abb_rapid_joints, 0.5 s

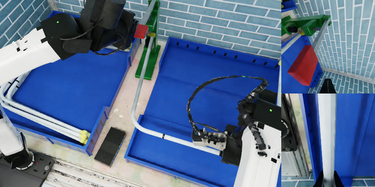R joints -11 68 67 -89 1 -100, 167 -337 188, -1 -2 -100, 100 -2 -1, 13. L joints -45 101 111 -38 -29 -100, 407 9 383, 88 -21 -42, 39 -17 91, 0. Camera -63 -160 800, 50 17 -85, 29 -96 -1
T_ROB_R: MoveAbsJ [-10.8,67.7,67.3,-88.9,0.7,-99.5], vmax, fine, tool0;
T_ROB_R: g_MoveTo 12.8;
T_ROB_L: MoveAbsJ [-45.2,101.0,110.5,-37.8,-29.3,-99.8], vmax, fine, tool0;
T_ROB_L: g_MoveTo 0.0;

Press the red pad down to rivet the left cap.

T_ROB_R: MoveAbsJ [-3.0,66.2,64.4,-87.9,0.6,-90.8], vmax, fine, tool0;
T_ROB_R: g_MoveTo 0.0;
T_ROB_L: MoveAbsJ [-45.1,101.4,110.6,-38.3,-29.1,-100.1], vmax, fine, tool0;
